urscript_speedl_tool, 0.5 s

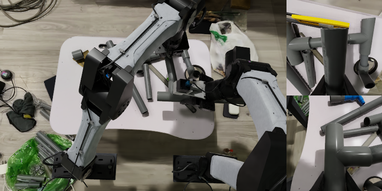R 121 636 166, -65 76 3, 5 0 100, 32. L 74 635 322, 0 100 5, 99 -1 15, 27. Camera 734, -2 96 26, 100 2 0

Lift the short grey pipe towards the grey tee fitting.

speedl(in_tool([0.002, 0.021, -0.005, -0.06, 0.01, -0.05]), a=5) # right
rq_move(255) # right
speedl(in_tool([-0.021, 0.019, 0.003, 0.01, -0.09, 0.20]), a=5) # left
rq_move(255) # left
